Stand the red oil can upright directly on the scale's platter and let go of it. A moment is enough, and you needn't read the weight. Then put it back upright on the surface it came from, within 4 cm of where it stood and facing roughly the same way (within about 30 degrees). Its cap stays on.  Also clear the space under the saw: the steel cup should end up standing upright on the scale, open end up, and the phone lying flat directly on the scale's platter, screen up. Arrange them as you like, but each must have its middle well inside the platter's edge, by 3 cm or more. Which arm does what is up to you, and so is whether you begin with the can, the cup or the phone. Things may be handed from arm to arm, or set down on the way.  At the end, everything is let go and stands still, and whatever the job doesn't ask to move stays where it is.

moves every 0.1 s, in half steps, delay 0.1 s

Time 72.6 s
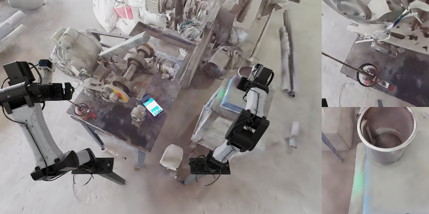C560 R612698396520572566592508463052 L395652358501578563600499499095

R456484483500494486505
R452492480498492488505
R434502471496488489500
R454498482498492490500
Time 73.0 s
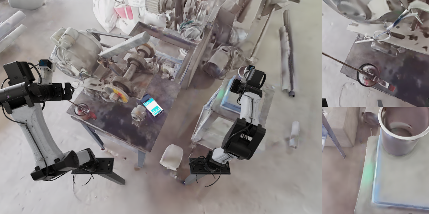C560 R604696393519572567594506468056 L395652358501578563600499499095

R452496484500490490506
R449500485500488490506
R430506482498482490500
R451500488500488490500
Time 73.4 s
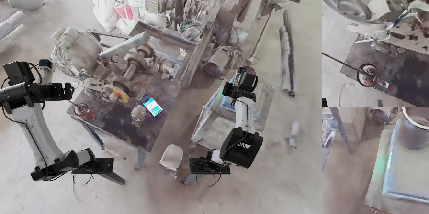C560 R593696389514571569597504476062 L395652358501578563600499499095

R452498492501486492506
R448504491501484492506
R429510490501478492500
R450506493501484494500
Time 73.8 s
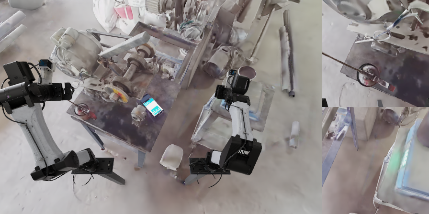C560 R580697386506571570599503489067 L395652358501578563600499499095

R451504497503484493506
R443504498503482493506
R422508496503476493500
R418504498505474493506
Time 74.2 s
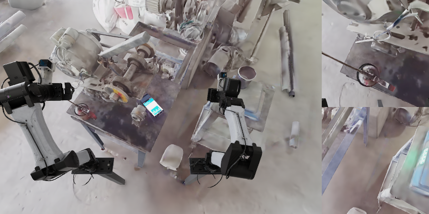C560 R569699384498571570600502501072 L395652358501578563600499499095

R423504499507476495506
R423504501509476494500
R423504499511476496505
R421502502513478496505
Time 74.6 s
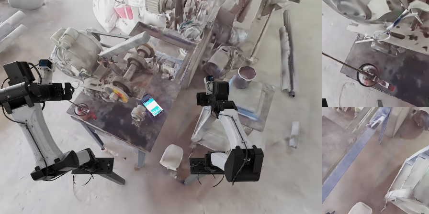C560 R554702381486572568598502518080 L395652358501578563600499499095

R421498502514478498500
R421500502516478499500
R423500499516480501500
R429502498517482503500
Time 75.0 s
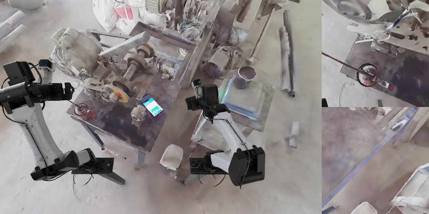C560 R540705377475570567594502534082 L395652358501578563600499499095

R429500498517484505507
R427502499517484505507
R437498501517486505500
R437500499517486507500
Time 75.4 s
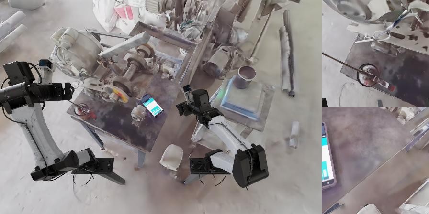C560 R529708373465568565589502545088 L395652358501578563600499499095

R435506497517486507500
R447502501513492506500
R449502501513492506500
R450504505513492506500
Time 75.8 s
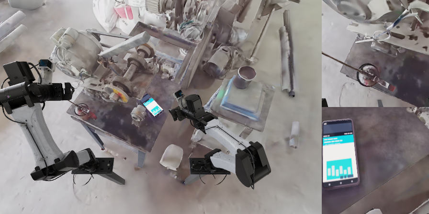C560 R519710369456564563583502555088 L395652358501578563600499499095

R460508505511494504500
R460512503509494505505
R462506505509496505505
R464504504509496505500
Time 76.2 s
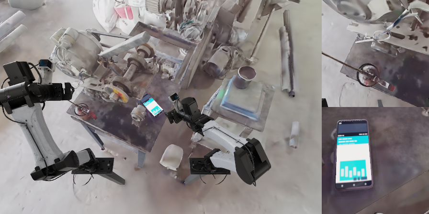C560 R512713366451562561579503562092 L395652358501578563600499499095

R468506506507498505500
R475504508507500503500
R477504508507500503500
R481504507507500503500
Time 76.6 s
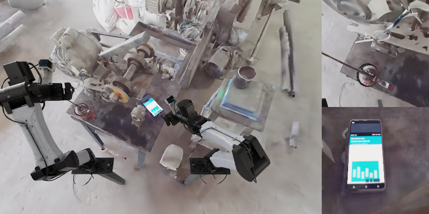C560 R508715365447561559576503565092 L395652358501578563600499499095

R485506509
R485508507504502501500
R485508507502502500500
R487508506
